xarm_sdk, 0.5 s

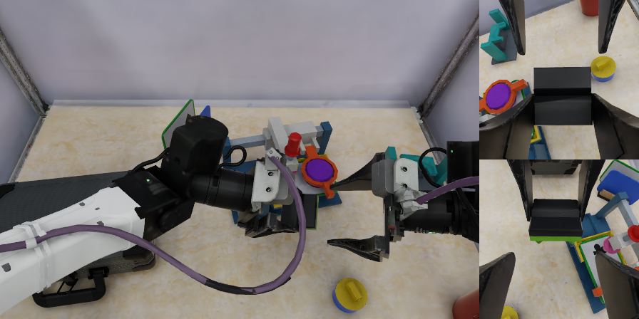R 255 -158 256, 24 92 -32, 95 -15 27, 82. L 269 -95 243, -8 -96 -25, -95 15 -26, 56. Camera 8 5 719, 61 -2 -79, -1 -100 2
right.set_servo_cartesian([255.2, -157.8, 256.4, 139.3, -65.2, 118.9])
right.set_gripper_position(802)
left.set_servo_cartesian([268.9, -95.5, 243.1, -134.1, -69.0, -142.9])
left.set_gripper_position(547)

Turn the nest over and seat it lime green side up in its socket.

right.set_servo_cartesian([255.2, -157.8, 256.4, 139.6, -65.2, 118.7])
right.set_gripper_position(806)
left.set_servo_cartesian([271.7, -96.1, 241.6, -135.6, -69.0, -141.0])
left.set_gripper_position(139)
